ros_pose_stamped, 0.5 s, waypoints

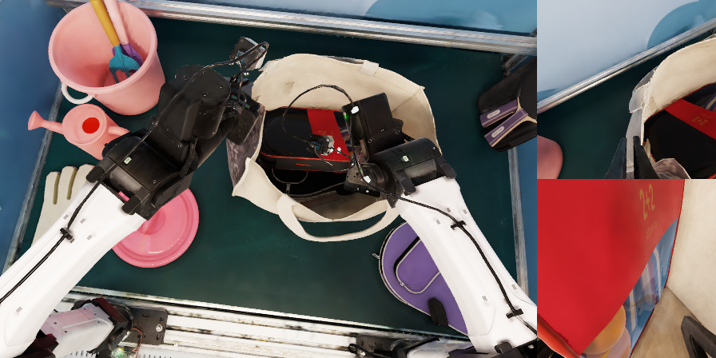R 391 -170 164, 44 -14 -89, 88 -10 46, 97. L 427 71 300, 81 -31 -50, -44 -88 -17, 8. Camera 150 7 803, 25 2 -97, 11 -99 1
right_pose: {position: {x: 0.3910, y: -0.1702, z: 0.1642}, orientation: {x: 0.731, y: 0.639, z: 0.123, w: 0.205}}
right_gripper: {position: 0.0972}
left_pose: {position: {x: 0.4274, y: 0.0713, z: 0.3003}, orientation: {x: 0.834, y: -0.238, z: 0.496, w: 0.042}}
left_gripper: {position: 0.0078}

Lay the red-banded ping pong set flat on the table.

right_pose: {position: {x: 0.4156, y: -0.1620, z: 0.2084}, orientation: {x: 0.678, y: 0.668, z: 0.205, w: 0.228}}
right_gripper: {position: 0.0966}
left_pose: {position: {x: 0.4239, y: 0.0767, z: 0.2943}, orientation: {x: 0.838, y: -0.253, z: 0.482, w: 0.030}}
left_gripper: {position: 0.0000}
